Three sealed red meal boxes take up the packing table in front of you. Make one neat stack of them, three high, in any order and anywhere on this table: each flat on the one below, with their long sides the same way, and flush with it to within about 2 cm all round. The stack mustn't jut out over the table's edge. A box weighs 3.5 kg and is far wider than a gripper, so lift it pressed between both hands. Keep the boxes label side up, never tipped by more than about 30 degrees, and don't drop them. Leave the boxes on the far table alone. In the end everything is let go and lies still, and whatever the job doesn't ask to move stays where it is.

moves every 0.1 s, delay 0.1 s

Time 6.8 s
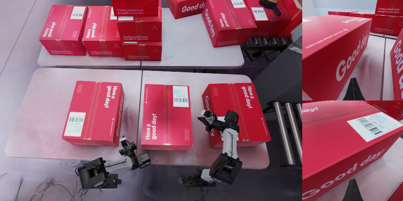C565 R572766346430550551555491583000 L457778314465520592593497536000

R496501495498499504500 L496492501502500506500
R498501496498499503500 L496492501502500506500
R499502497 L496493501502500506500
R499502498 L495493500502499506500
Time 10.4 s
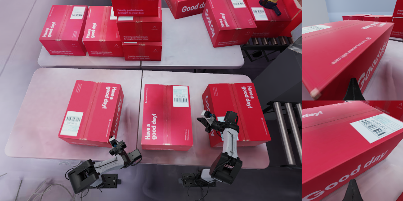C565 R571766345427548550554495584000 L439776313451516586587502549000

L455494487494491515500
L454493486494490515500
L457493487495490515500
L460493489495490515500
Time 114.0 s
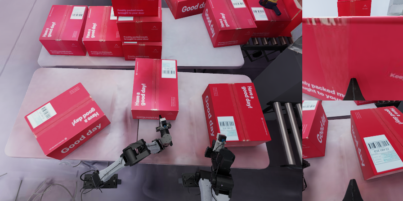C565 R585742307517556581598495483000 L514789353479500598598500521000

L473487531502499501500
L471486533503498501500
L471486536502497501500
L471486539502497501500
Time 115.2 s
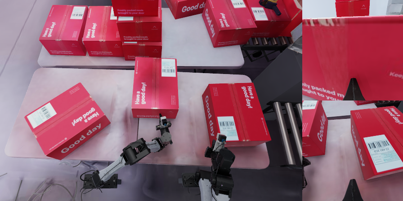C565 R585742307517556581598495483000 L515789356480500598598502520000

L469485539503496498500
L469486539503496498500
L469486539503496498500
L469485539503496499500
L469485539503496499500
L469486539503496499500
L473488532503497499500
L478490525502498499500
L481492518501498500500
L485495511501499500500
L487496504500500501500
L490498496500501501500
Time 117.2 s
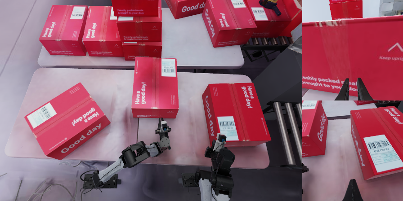C565 R585742307517556581598495483000 L516787348489500599599506511019

L525425491508508494525
L527422491508509495517
L526419489508509496525
L525417488509509496517
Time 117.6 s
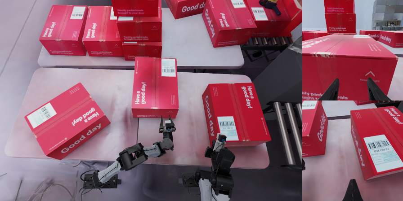C565 R585742307517556581598495483000 L523771345497494600600500503050

L521417487509508497525
L517419487508508498516
L511425491508506501525
L506428496507504502517
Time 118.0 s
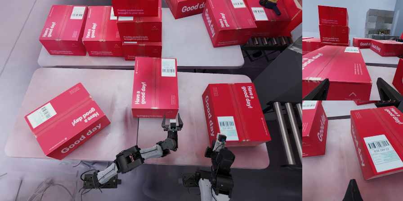C565 R585742307517556581598495483000 L530752342504487599600496495082

L499439508506501505510
L493449517505499509500
L485461528504497512500
L478468537503494514500
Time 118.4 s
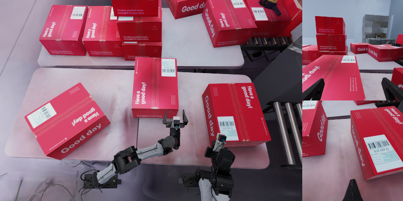C565 R585742307517556581598495483000 L532740344507483598600501493094

L480472530502495511500
L481475529502495511500
L483480529501495512500
L485483526501496512500
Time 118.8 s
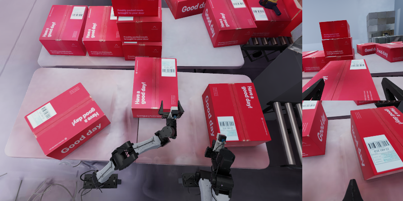C565 R585742307517556581598495483000 L526736356502482598599512500094

L482486530500495512500
L479493534499494514500
L482496531499495513500
L480499532498495514500
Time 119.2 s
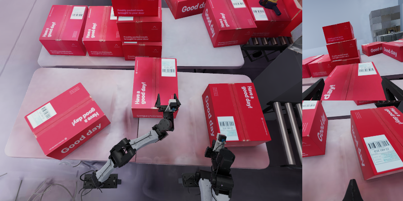C565 R585742307517556581598495483000 L520732366497482598597522507094

L480501533497494515500
L482500530497495514500
L479499532497495514500
L476499532497495514500
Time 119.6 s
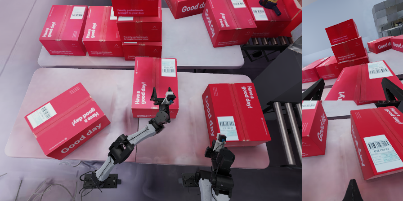C565 R585742307517556581598495483000 L514732376493483598593533512094

L478499529497495513500
L475499530497495513500
L473500530497495514500
L476499528497495513500
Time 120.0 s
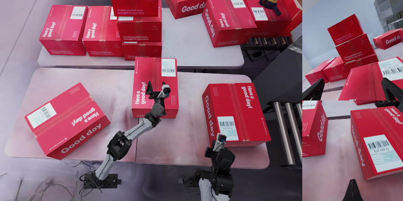C565 R585742307517556581598495483000 L506732386489485598588545517094

L472499529497495513500
L471499529496495513500
L472500526496495512500
L470499526496495512500
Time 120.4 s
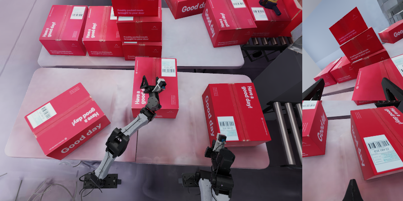C565 R585742307517556581598495483000 L497732396485486598581555520094

L468500526496495512500
L470500524496495511500
L467500524495495511500
L465500524495495512500
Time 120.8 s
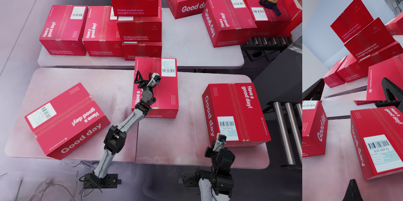C565 R585742307517556581598495483000 L488733404480488597573564523094

L467500522495495511500
L465500522495495511500
L464501521495495511500
L465501520495495511500
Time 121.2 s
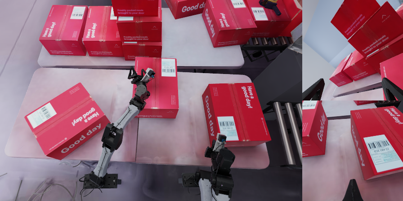C565 R585742307517556581598495483000 L477734412475491596565572523094

L463501519495495511500
L461500519495495511500
L462500517495495510500
L461500516495495510500
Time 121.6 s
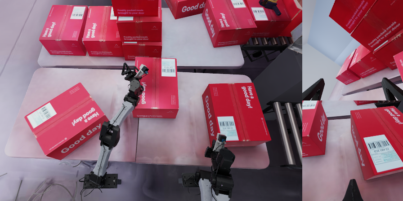C565 R585742307517556581598495483000 L465735419470494595556580523094

L460500515494495510500
L461500514494496510500
L459500513494496510500
L457501512494496510500
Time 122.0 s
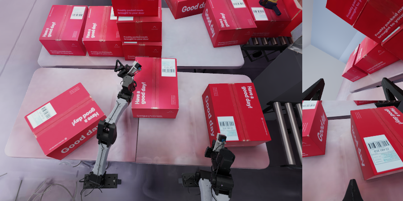C565 R585742307517556581598495483000 L452736424466496594547586520094

L458502512494496509500
L458501511494496509500
L458501510494496509500
L459501508494496509500
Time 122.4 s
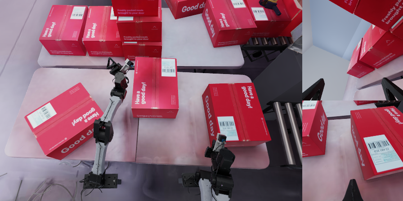C565 R585742307517556581598495483000 L439737429461499592538591517094

L457501507494495509500
L456501506494495509500
L456501505494496508500
L455501504493496508500
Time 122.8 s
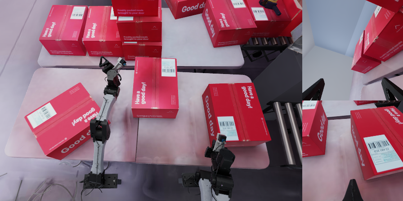C565 R585742307517556581598495483000 L425739432457502590530595512094

L455501502493496508500
L456500502493496508500
L456502500493496508500
L456502500493496508500
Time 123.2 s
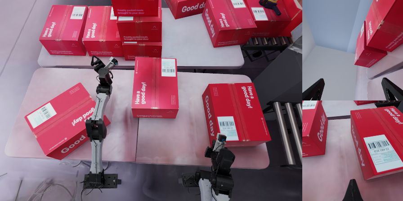C565 R585742307517556581598495483000 L411740433452506588522597506094

L455503498493496507500
L455503497493496507500
L454502496493497507500
L455502495493497507500
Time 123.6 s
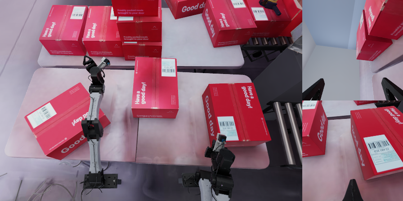C565 R585742307517556581598495483000 L396742433448509585516599499094

L456502494493497506500
L456503492493496505500
L458503492494497504500
L457504491494497503500
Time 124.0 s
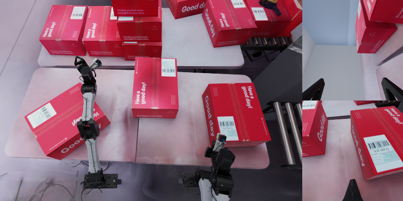C565 R585742307517556581598495483000 L382743432444513582511599492094

L457505490494496502500
L458506489495496502500
L459508487495496501500
L460509486495496500500
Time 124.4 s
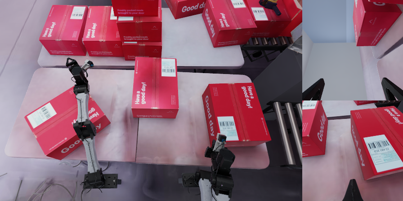C565 R585742307517556581598495483000 L368745429440516578510599487094

L463508487495497499500
L474504491497498500500
L479503492498498499500
L483503493498498499500
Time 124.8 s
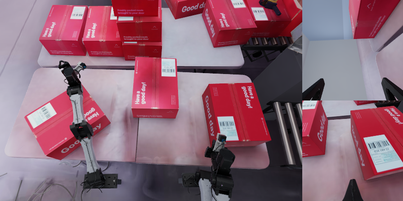C565 R585742307517556581598495483000 L357748426437521575511598483094

L484501493
L484500493499498500500
L483500493
L485499494
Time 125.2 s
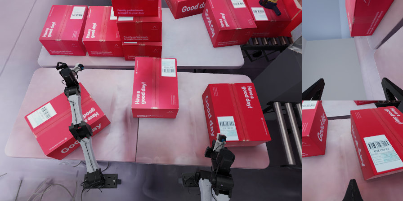C565 R585742307517556581598495483000 L353749425436524573513597480094

L487498495500498500500
L488498496
L488496496
L489496496
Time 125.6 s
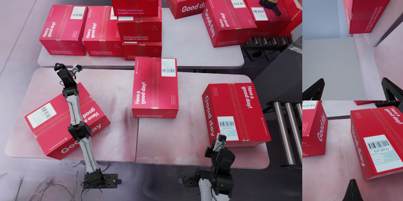C565 R585742307517556581598495483000 L350750423436525572514597479094

L491495497
L493494498
L496494499
L496494500
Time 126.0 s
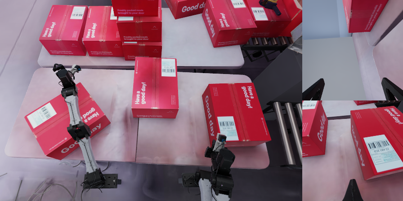C565 R585742307517556581598495483000 L348751423436526572514597478094

L496494500
L497495500
L496495499
L496495499
L496495499
L496495499
L496495499
L496495499
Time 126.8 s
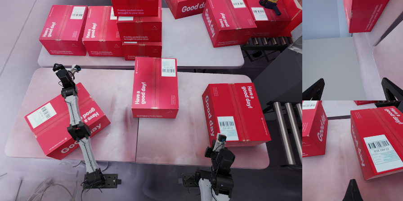C565 R585742307517556581598495483000 L348750423436525572514597479094

L497496500
L499497501
L500497501
L501497501
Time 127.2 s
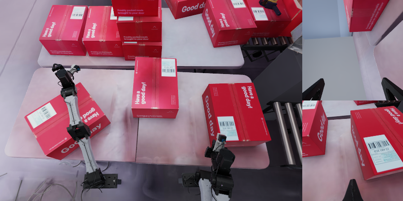C565 R585742307517556581598495483000 L347750422435525572514597479094

L501496501
L501496501
L501497501
L501496501
L501496501
L501497501
L500497501
L501498501
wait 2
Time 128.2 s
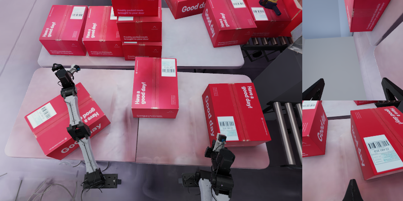C565 R585742307517556581598495483000 L347750422435524572513597480094

hold
L501506502
L500513503
L500520504
L500526503
L501529501
L503507498503500501500
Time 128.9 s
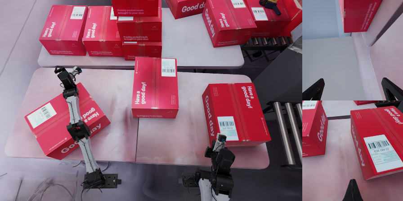C565 R585742307517556581598495483000 L346763424436529571515596475094

L504476497509500504500
L504487496507500502500
L508490495504501501500
L512493494
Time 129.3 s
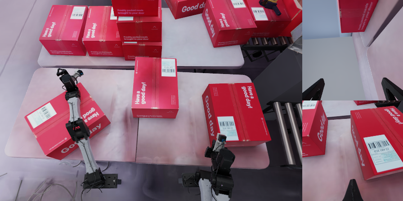C565 R585742307517556581598495483000 L347765424435524572513597480094

L515495492
L516497491497501498500
L517497494497502498500
L518497498497502498500
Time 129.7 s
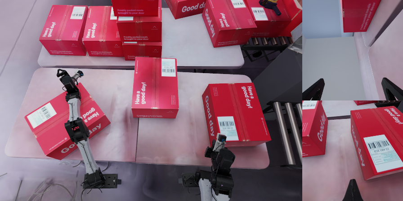C565 R585742307517556581598495483000 L348764422435522573512597481094

L518497500497503498500
L519497501496503498500
L522497501496503497500
L523496502496504497500
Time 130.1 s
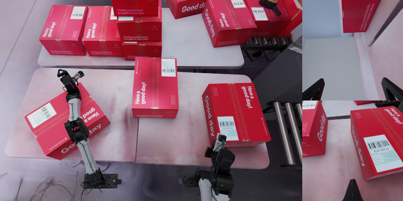C565 R585742307517556581598495483000 L349764421435522573512597481094

L523496501496504497500
L523496501496504497500
L522496498496504497500
L522496497496504497500
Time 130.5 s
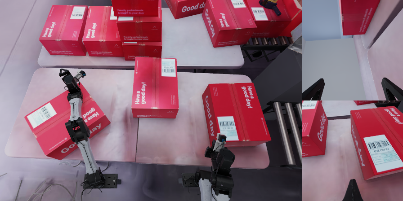C565 R585742307517556581598495483000 L352764422437523574512597480094

L523496495496504497500
L525498494495504496500
L527500493494504496500
L526500494495504496500
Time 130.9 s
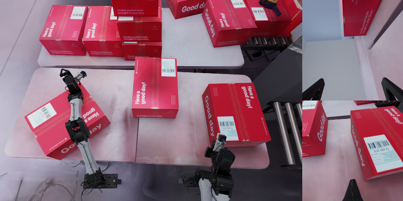C565 R585742307517556581598495483000 L354764422438523575512597480094

L522500494496504497500
L522501493495504497500
L524503492494505496500
L526505491492504496500
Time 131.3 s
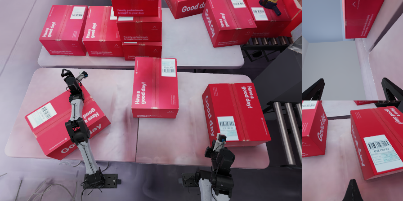C565 R585742307517556581598495483000 L356763421440520577511598483094

L525506490492504496500
L525506490491504496500
L526507490491504496500
L525508490491504497500
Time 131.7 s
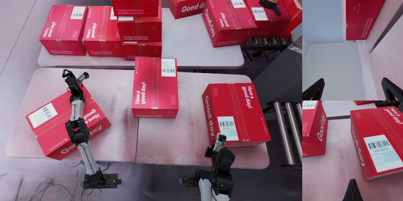C565 R585742307517556581598495483000 L359762420442520579511598484094

L525508489491504497500
L525509489490504497500
L525511489490504496500
L525511488489504496500
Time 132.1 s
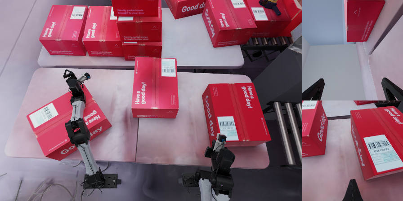C565 R585742307517556581598495483000 L361762419444519580510598484094

L525512488489504496500
L525513487489503497500
L524513487489503497500
L524514487489503497500
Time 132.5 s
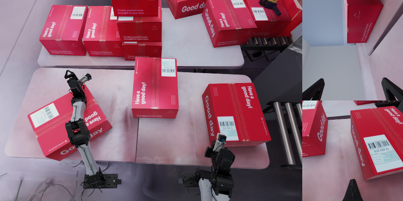C565 R585742307517556581598495483000 L364761417445519581510598484094

L524515487489504497500
L525516487488504496500
L525517487488504496500
L525518487488504496500
